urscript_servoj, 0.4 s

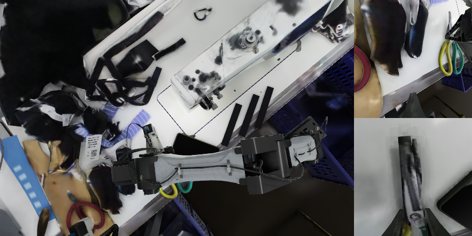R joints 60 134 107 -66 4 77, 227 58 16, 3 -10 -99, -29 -95 9, 30. L joints 28 52 30 -65 37 38, 153 277 96, 33 -51 -80, -26 -86 44, 0. Camera 236 -8 773, 9 -7 -99, -61 -80 0
servoj([1.0495, 2.3453, 1.8592, -1.1582, 0.0739, 1.3455]) # right
rq_move(172) # right
servoj([0.4964, 0.9071, 0.5285, -1.1330, 0.6478, 0.6616]) # left
rq_move(255) # left

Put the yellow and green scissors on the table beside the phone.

servoj([1.0528, 2.3427, 1.8538, -1.1638, 0.0781, 1.3437]) # right
rq_move(227) # right
